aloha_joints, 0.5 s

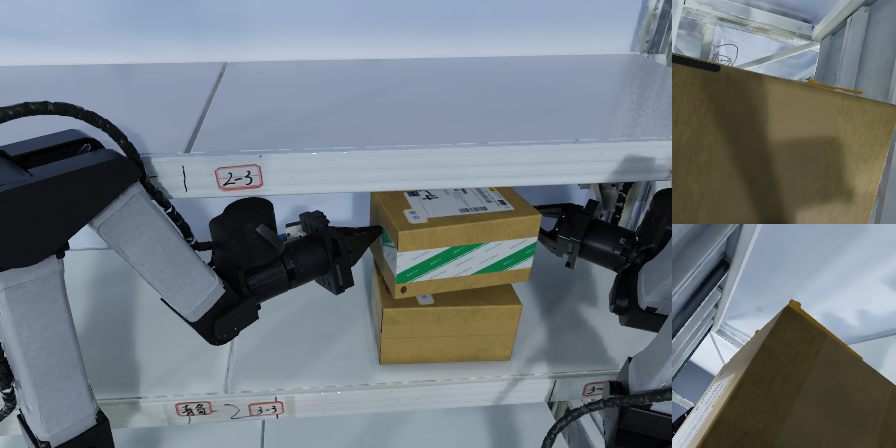R joints -23 76 11 78 -72 67, 281 -255 205, 65 76 7, 49 -34 -80, 0. L joints -48 94 29 69 14 -106, 256 -41 199, 46 -89 8, 20 19 96, 0. Camera -346 50 573, 86 -6 -51, -7 -100 0
[-0.843, 1.634, 0.506, 1.207, 0.248, -1.856, 0.00, -0.403, 1.320, 0.199, 1.365, -1.261, 1.161, 0.00]

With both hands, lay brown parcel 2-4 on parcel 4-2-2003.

[-0.867, 1.641, 0.533, 1.219, 0.241, -1.853, 0.00, -0.383, 1.288, 0.187, 1.355, -1.398, 1.155, 0.00]
